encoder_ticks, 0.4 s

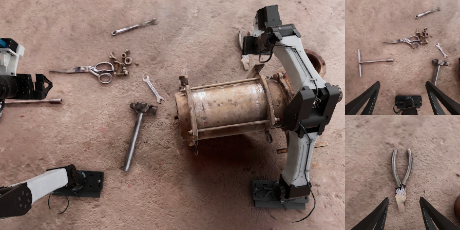R joints 12 137 124 -55 4 9, 548 -281 74, 37 0 -93, 2 -100 0, 62. L joints 13 78 97 -84 6 12, 275 427 296, 42 -1 -91, -1 -100 0, 95. Camera 56 -3 882, 24 4 -97, 5 -100 -3
2181,3612,3454,1428,2095,2153,62,2196,2934,3148,1088,2114,2182,95

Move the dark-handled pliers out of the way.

2185,3635,3473,1412,2094,2158,61,2196,2934,3148,1088,2114,2182,95
